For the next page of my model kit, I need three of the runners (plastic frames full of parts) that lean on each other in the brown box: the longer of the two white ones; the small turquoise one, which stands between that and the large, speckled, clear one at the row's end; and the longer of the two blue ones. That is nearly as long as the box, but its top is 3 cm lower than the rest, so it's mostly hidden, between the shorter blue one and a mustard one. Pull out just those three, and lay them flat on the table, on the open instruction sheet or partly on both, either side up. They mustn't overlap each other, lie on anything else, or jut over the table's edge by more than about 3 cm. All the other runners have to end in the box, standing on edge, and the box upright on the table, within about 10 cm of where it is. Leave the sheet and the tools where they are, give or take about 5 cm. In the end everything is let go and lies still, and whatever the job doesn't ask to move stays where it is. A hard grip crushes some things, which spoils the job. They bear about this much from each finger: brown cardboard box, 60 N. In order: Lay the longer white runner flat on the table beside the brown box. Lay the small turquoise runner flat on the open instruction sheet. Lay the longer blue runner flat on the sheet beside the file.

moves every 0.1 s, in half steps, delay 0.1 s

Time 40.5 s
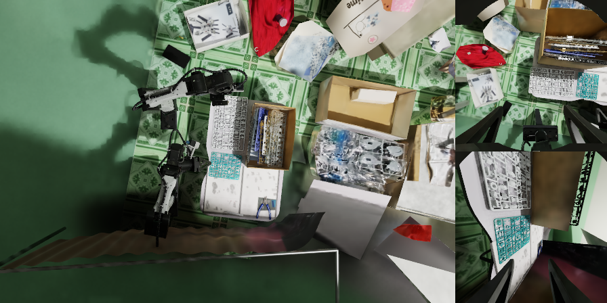C593 R499968230587549504549413494048 L518919309548588501501501400094

R604416535494502548475
R603424531491488554484
R587446512487476553480
R578456506489470554488
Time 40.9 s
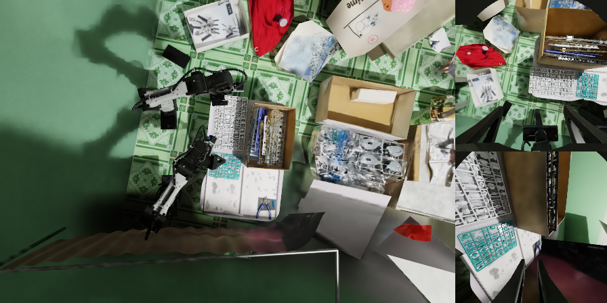C593 R519949233578562499561423481015 L518919309548588501501501400094

R568470511491468554489
R561478519495466556500
R550502535497468560500
R542520540497472566500
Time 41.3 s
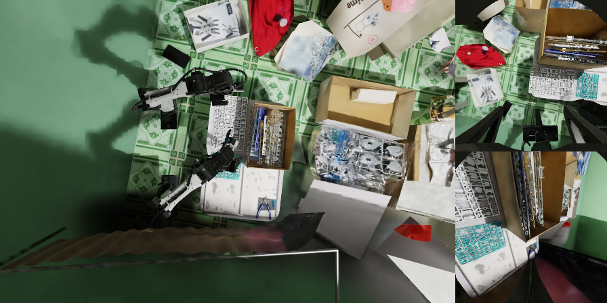C593 R535936232565576503575437483000 L518919309548588501501501400094

R532540538500476570500
R525550529502480572500
R513562515506484570500
R505568510509486569500
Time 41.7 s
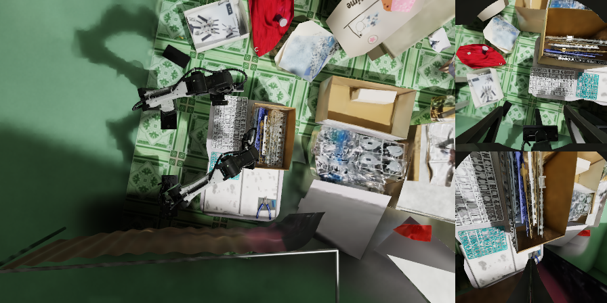C593 R548935237543590509590459485000 L518919309548588501501501400094

R494578506507488562500
R490584507505488554500
R486590507502488546500
R490590509500488538500
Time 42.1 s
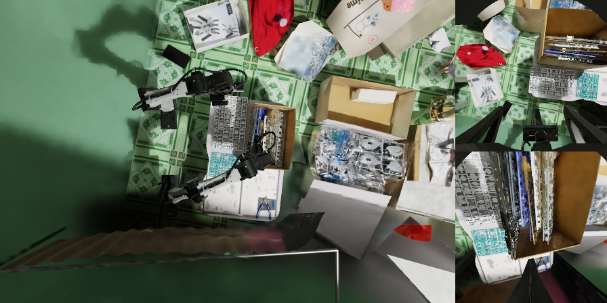C593 R553942236522597512596480483000 L518919309548588501501501400094

R495584510499488528500
R500578508499488524500
R500568508499488520500
R500564508499490518500
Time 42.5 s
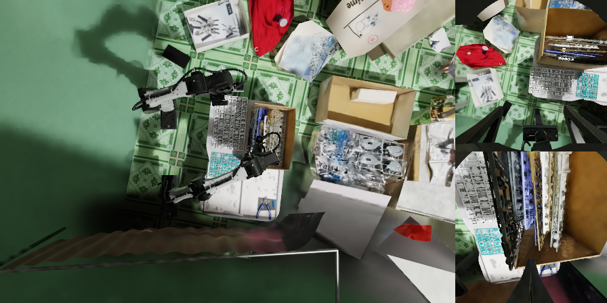C593 R553950235513598512598489484000 L518919309548588501501501400094

R497554510499490516500
R495546512501490514500
R493542512501490514500
R493542512501490512500
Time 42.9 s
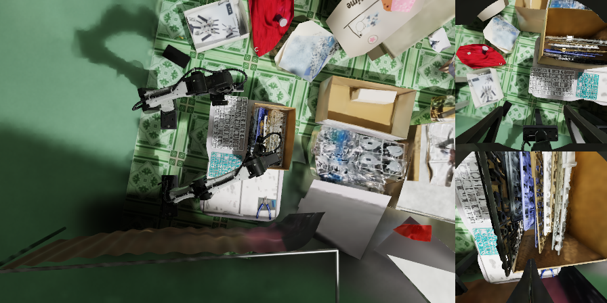C593 R554952235512599511598490485000 L518919309548588501501501400094

R493542512501492512500
R493542512501492512500
R493540510501492512500
R496532508499494510500
R498518506500496506500
